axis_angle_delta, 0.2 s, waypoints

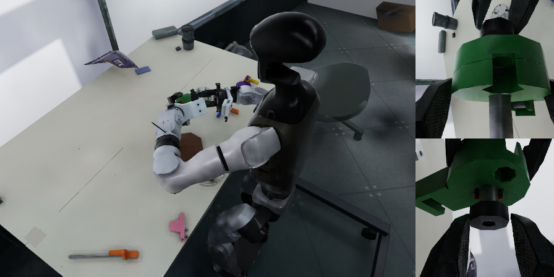R 295 -71 181, 70 71 8, 5 -17 98, 29. L 310 -18 191, 35 -81 -47, -51 26 -82, 68. Camera -109 506 825, 34 -54 -77, -84 -53 0

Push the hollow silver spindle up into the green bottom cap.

right position: 0.1 0.4 0.1; rotation: 0.88 -0.47 -0.08 0.2; gripper: 1.5
left rotation: -0.75 -0.47 0.46 0.1; gripper: 5.5
